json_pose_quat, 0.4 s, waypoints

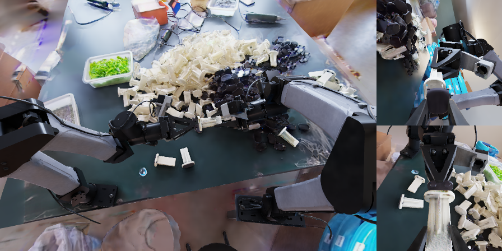R 234 -124 165, -10 91 -40, 92 24 31, 29. L 212 -42 169, 27 -96 0, -30 -8 95, 27. Camera -44 -80 628, 48 8 -87, 8 -100 -5
{"right": {"position": [0.234, -0.124, 0.165], "rotation": [0.340, -0.443, -0.709, -0.431], "gripper": 0.029}, "left": {"position": [0.212, -0.042, 0.169], "rotation": [0.679, 0.705, -0.012, 0.205], "gripper": 0.027}}

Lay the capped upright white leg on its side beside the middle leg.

{"right": {"position": [0.234, -0.124, 0.164], "rotation": [0.338, -0.444, -0.710, -0.429], "gripper": 0.018}, "left": {"position": [0.215, -0.056, 0.164], "rotation": [0.679, 0.709, -0.014, 0.192], "gripper": 0.022}}
